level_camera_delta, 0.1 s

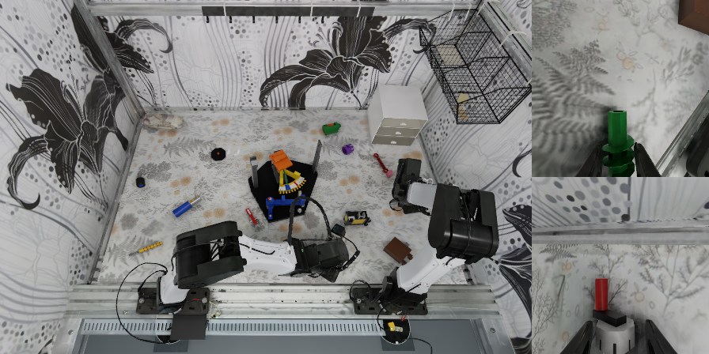R 503 876 436, 63 74 24, 10 24 -97, 47. L 199 882 223, 57 81 15, 70 -38 -60, 26. Camera 903, -1 86 52, 100 1 0

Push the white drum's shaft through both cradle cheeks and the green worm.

R499503503501498502501 L500500500500500500474
